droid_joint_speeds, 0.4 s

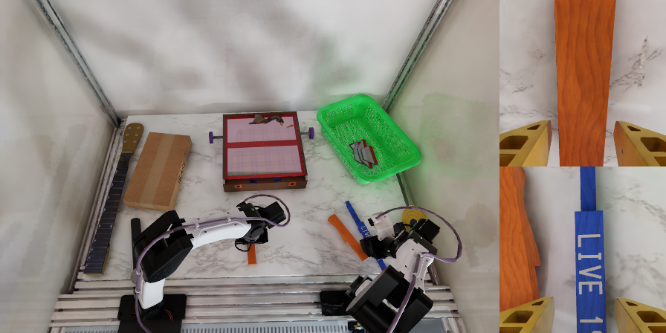R joints -47 64 28 -42 -27 -61, 179 -389 46, 46 17 -87, 29 -96 -4, 41. L joints -59 111 73 -48 -11 -62, 208 6 30, 19 3 -98, 6 -100 -2, 39. Camera -104 1 986, 52 0 -85, -2 -100 -1

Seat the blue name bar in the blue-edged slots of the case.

[-0.01, -0.01, -0.02, 0.01, -0.01, -0.01, 0.57, 0.00, -0.09, 0.15, -0.38, 0.01, 0.00, 0.48]
